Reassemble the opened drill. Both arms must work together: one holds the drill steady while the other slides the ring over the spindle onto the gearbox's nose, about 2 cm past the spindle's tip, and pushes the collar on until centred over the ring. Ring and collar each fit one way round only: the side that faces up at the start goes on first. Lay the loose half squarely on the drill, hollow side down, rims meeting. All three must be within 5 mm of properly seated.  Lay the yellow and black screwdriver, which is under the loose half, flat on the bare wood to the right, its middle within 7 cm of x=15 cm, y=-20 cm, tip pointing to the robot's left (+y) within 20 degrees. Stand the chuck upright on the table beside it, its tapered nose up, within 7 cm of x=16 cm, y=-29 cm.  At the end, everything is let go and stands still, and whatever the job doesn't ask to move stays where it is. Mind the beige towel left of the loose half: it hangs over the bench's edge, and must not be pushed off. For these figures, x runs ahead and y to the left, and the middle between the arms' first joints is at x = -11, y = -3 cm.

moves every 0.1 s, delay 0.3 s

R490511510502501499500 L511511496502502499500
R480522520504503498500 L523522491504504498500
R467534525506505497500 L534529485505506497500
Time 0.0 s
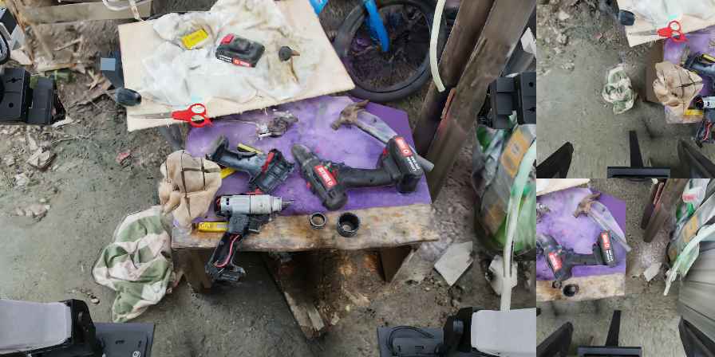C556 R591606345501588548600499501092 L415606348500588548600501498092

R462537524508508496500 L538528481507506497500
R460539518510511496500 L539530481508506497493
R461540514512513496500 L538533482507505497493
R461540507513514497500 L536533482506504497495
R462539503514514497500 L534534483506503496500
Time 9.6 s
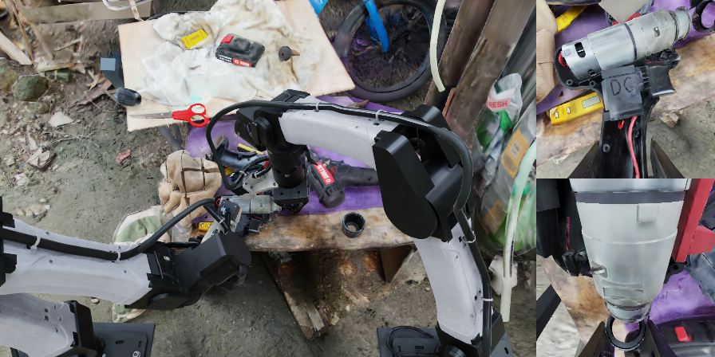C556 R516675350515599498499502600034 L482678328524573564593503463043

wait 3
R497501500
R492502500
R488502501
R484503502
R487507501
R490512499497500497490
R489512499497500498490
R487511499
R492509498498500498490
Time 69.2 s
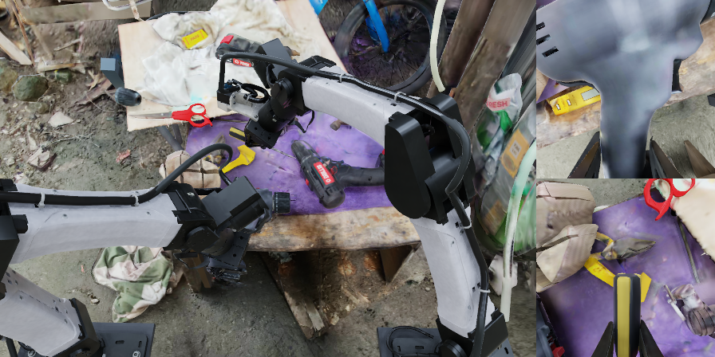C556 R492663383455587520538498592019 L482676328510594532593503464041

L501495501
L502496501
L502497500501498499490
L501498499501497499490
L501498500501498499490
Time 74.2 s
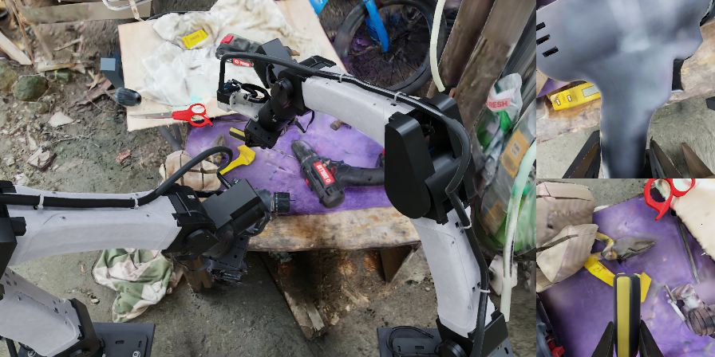C556 R492663383455587520538498592019 L482676327509594533595502467041

hold
L500500500500500500517
L500500500500500500517
L499501499500500501509
hold
hold
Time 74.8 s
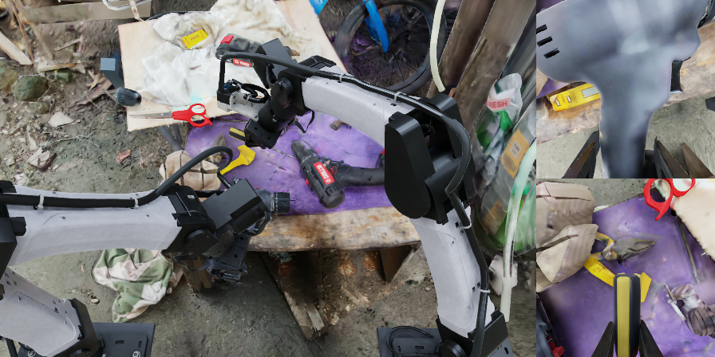C556 R492663383455587520538498592019 L482675327510594533595502467058

hold
L499491495501501497500
L499482492502501495500
L499471490504502492500
L501465490506502489500
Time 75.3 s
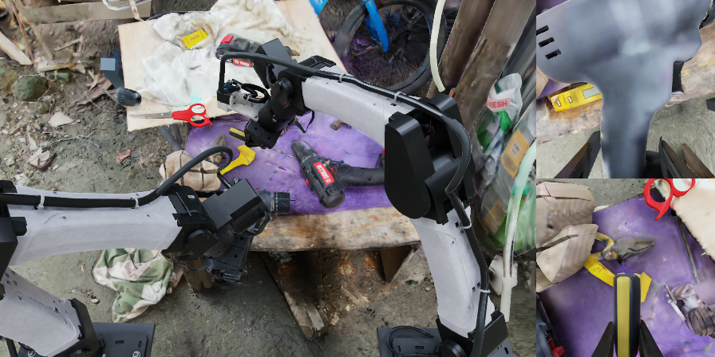C556 R492663383455587520538498592019 L482676327509594534595503468058

L502466489506503489500
L501470488505503491500
L501480491503503494500
L502489494502502497500
L501495495
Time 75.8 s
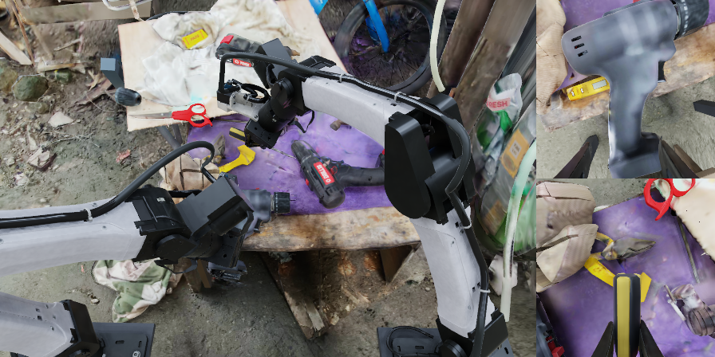C556 R492663383455587520538498592019 L481665325520590539594494467058

L501497495
L501497496
L501496496
L501496497
L501496499
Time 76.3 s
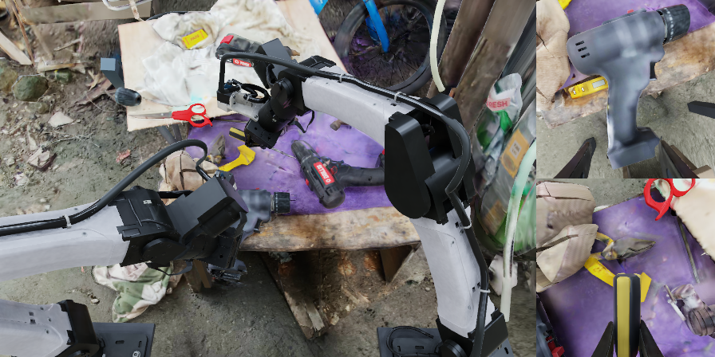C556 R492663383455587520538498592019 L481663324522589540594493466058

hold
hold
hold
R511499495495513499490 L496492513
R523498489491526499490 L491485527501499499500
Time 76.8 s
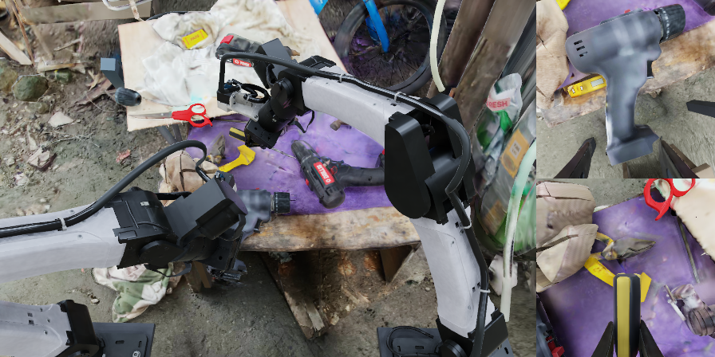C556 R492663383455587520538498592019 L481662323523589540593492465058

R537496483488541498490 L488477541
R544482483489551499490 L492469548503502497500
R546473486492558499490 L493468551504504497507
R548474486494561499490 L491474551503505498507
R551483483493564498490 L488480551502505499505
R554491479493565496490 L487481551502505499500
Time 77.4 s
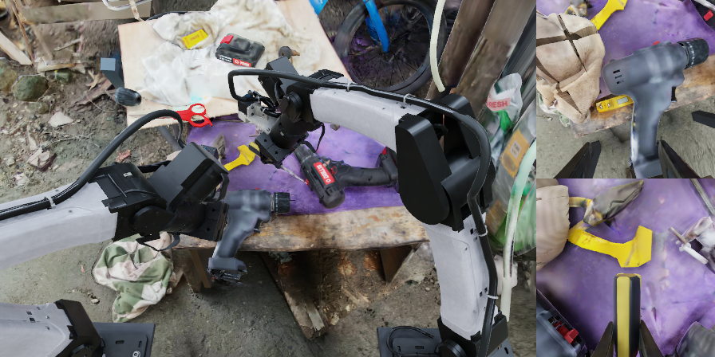C556 R504667374469593521574510566019 L474656338520588544596493471061

R554493479495565496490 L485483551503506498500
R553492479498565495490 L484484552504506498500
R553492478501565495490 L482487553505506498505
R553494478503565494490 L482487554505506497505
R554496476505565494490 L478490553505505498505
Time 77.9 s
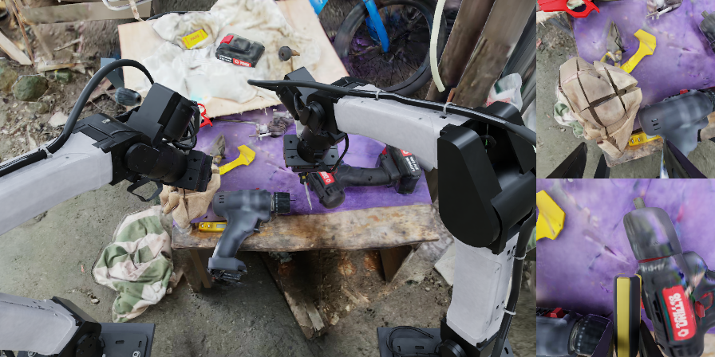C556 R523666363494598521600507495019 L464651357517587546596495474066

R555498477507565493490 L477491553506505498500
R556499476509565492490 L475493553506505498500
R557501475510565491490 L473495552507505498500
R555508478511560491490 L471497551507505498500
R551514480512555491490 L470499550507505498500
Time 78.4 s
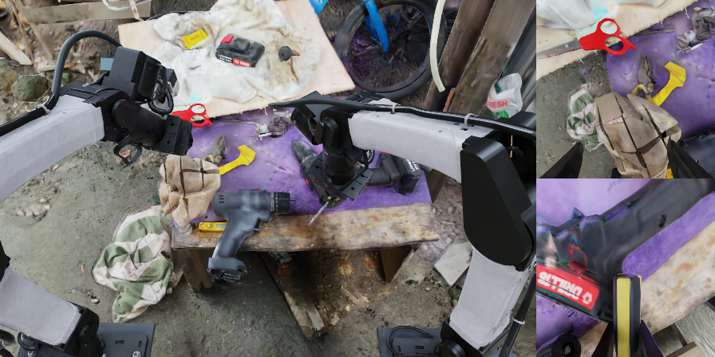C556 R541669350518598512568496427019 L452650377516585550597496475073

R535520488510538493490 L468501549507505499500
R522523497509523495490 L466503548507504499500
R513520502507512496490 L464505546507504499500
R514520500503507495490 L463506545507504499500
R514513499502504494490 L461508543507504500500
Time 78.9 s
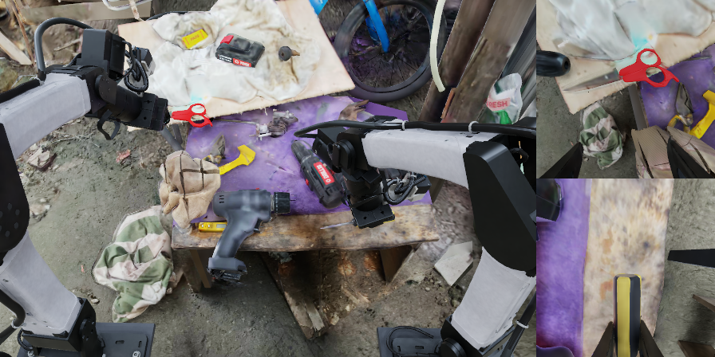C556 R554677341530595504516499401019 L437653394515582555597498476073

R513505500502503495490 L461509542507504500500
R513501500502502495490 L463509538507504500500
R512500501502502495490 L465509535507504500500
R512500501502501495490 L479504525506505499500
R512500501502501495490 L490499518505505499500
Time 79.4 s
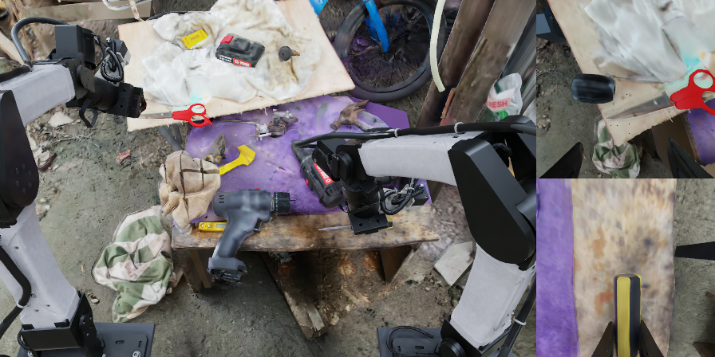C556 R555682341531595503511500401019 L420659409513579560598501478073

R510500501501501496519 L498494513504505498500
R507499501501501498519 L499493513504504498500
R503499501501500499515 L499495512504503498500
L499497511503503498500
L498498508502502499500
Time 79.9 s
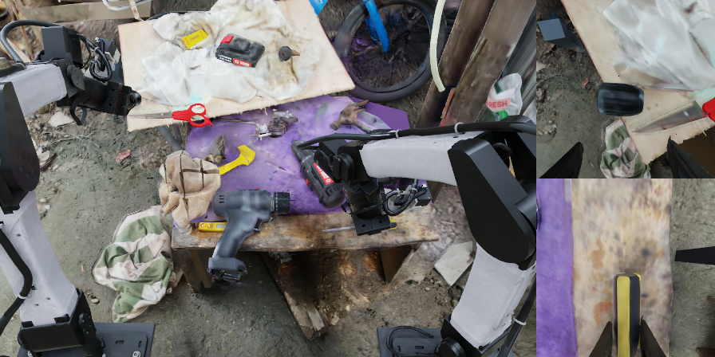C556 R557682341535594504510501400036 L416660412513578561597502477073

L498499506
R499486500 L499499503
R499473500
R492459509502501510506
R482450522505502521506
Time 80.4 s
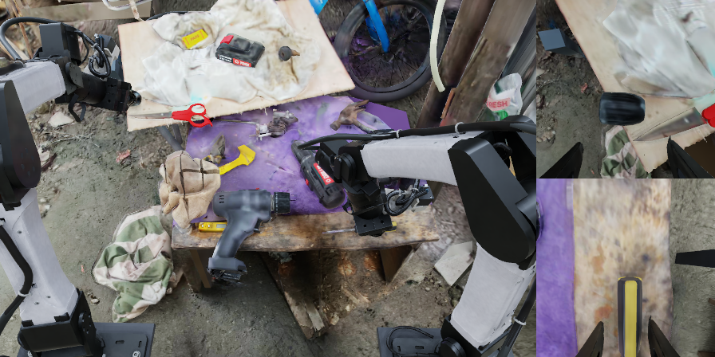C556 R558682341536593504510500400037 L416660415515576563597502474073

R474449531505501535513
R468452533504498545510
R465451534506494550512
R462446534508491552508
R463439533512489550506
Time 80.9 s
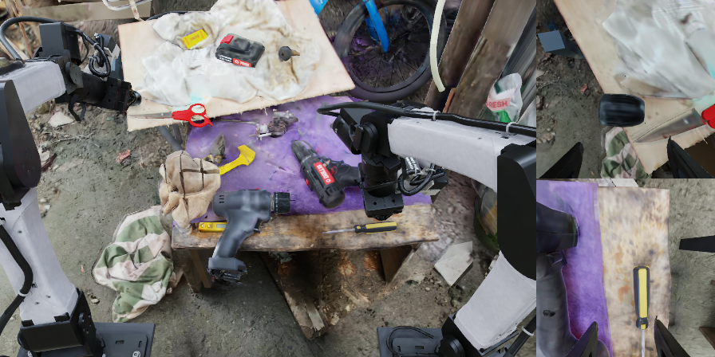C556 R557666348514599506502506400051 L416660415516576563597502474073

R465433533515488549500
R469434527515487543500
R473437522515487537500
R477453513512489526500
R481466506509491517500
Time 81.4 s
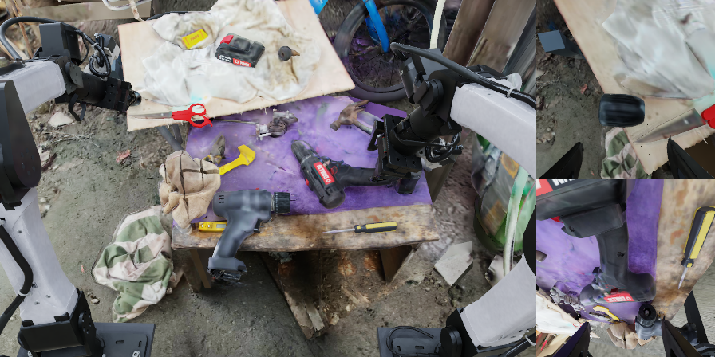C556 R552650362461590520496520402060 L416660415516576563597502474073

R485476502506493511500
R489478503506495508500
R491480503506496507500
R492480504506496506500
R494483503505497504500
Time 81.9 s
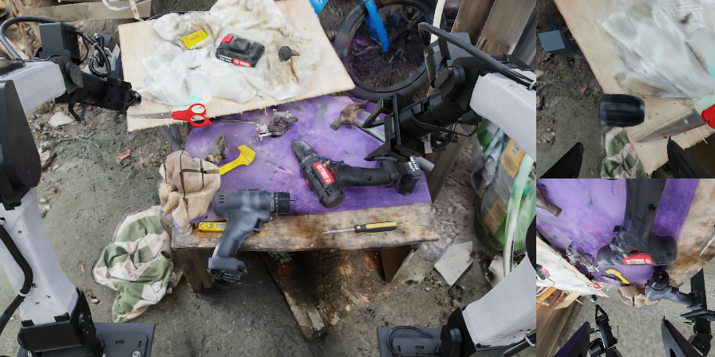C556 R548643365444580522498526403060 L416660415516576563597502474073

R497488502504498503500
R499494500
hold
hold
hold
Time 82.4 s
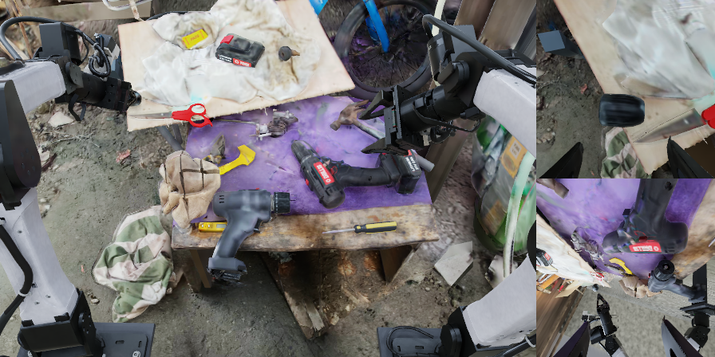C556 R546638366439575525499531405060 L416660415516576563597502474073

hold
L501507507500501500500
L502514514
L504520517499502500500
L506523516498502501500
L508518515
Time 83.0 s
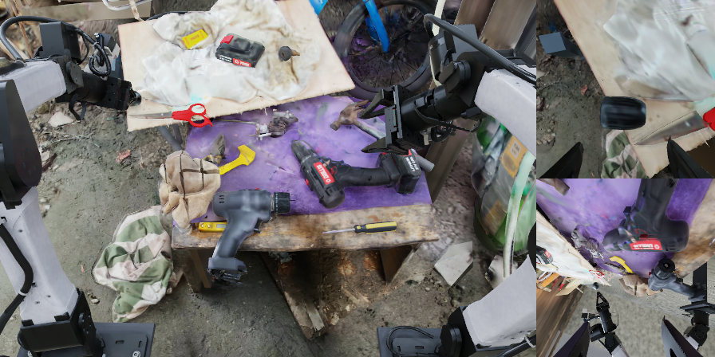C556 R546638366439575525499531405060 L415661418516576564597502474073

L507513513500503501500
L509510511500503501500
L511510510500503501500
L511507506500503501500
L511505503500503501500
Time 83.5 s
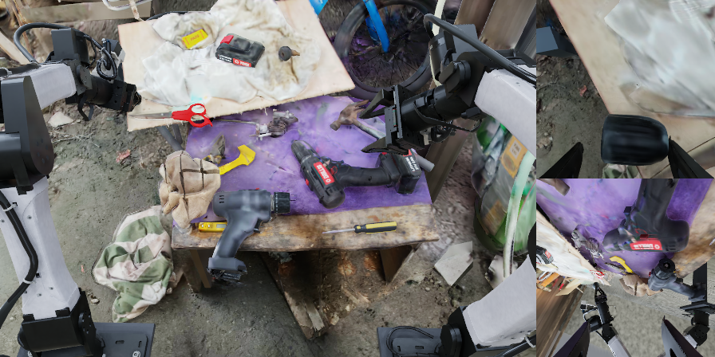C556 R546638366439575525499531405060 L414669423516577562597502474073

L510501501500503501500
L509500501500503501500
L510501501500503501500
L510501500500503501500
L508502500500503500460
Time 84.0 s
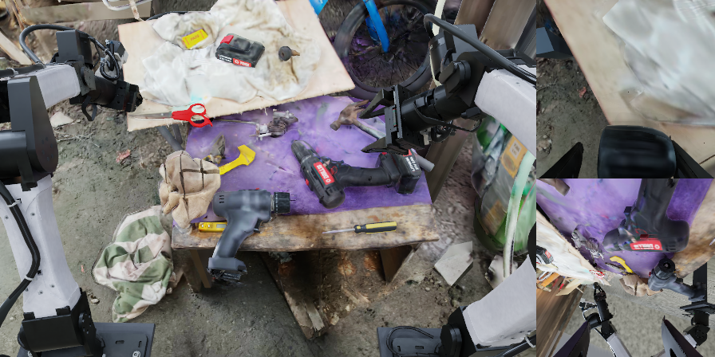C556 R546638366439575525499531405060 L415671425516577562596502474073

L505502499500502500460
L501502499500501500460
L500502499499500500460
L500502499499500500460
L500488494501500500490
